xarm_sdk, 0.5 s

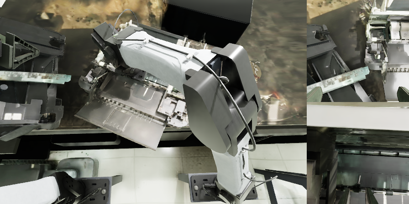R 398 40 69, 42 -13 -90, -36 -93 -3, 21. L 343 313 263, 57 -27 -77, -42 -91 1, 92. Camera 59 0 553, 40 -3 -92, -3 -100 2
right.set_servo_cartesian([397.9, 40.3, 68.8, -178.2, -25.9, -21.6])
right.set_gripper_position(189)
left.set_servo_cartesian([343.4, 313.4, 263.1, 179.4, -39.2, -24.3])
left.set_gripper_position(850)

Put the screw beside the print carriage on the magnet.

right.set_servo_cartesian([408.5, 31.7, 80.7, -177.6, -29.0, -23.6])
right.set_gripper_position(194)
left.set_servo_cartesian([343.2, 313.3, 263.2, 179.3, -39.2, -24.3])
